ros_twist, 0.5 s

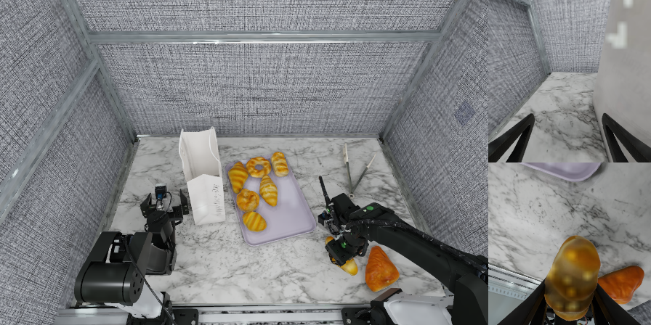R 171 -220 72, 0 0 -100, 49 -87 0, 51. L 356 333 134, 97 20 -14, 19 -98 -8, 93. Camera -111 75 880, 63 0 -78, -1 -100 0

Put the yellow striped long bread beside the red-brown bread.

right_twist: {linear: {x: -0.063, y: -0.041, z: -0.096}, angular: {x: -0.03, y: 0.08, z: -0.11}}
right_gripper: {position: 0.048}
left_twist: {linear: {x: 0.000, y: 0.000, z: 0.000}, angular: {x: 0.00, y: 0.00, z: 0.00}}
left_gripper: {position: 0.093}
